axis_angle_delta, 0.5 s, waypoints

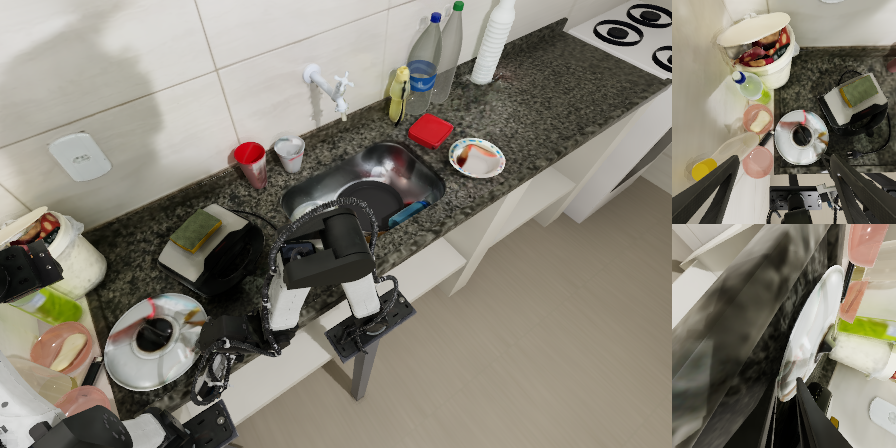R 164 113 150, 53 59 -61, 37 48 79, 20. L 275 272 450, 50 -1 -86, 0 -100 1, 94. Camera -211 -8 967, 49 -30 -82, -55 -84 -1

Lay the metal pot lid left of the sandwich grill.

right position: -1.9 -5.0 3.5; rotation: -0.50 0.28 -0.82 8.0; gripper: 2.0
left rotation: -0.84 0.54 -0.04 0.1; gripper: 9.4
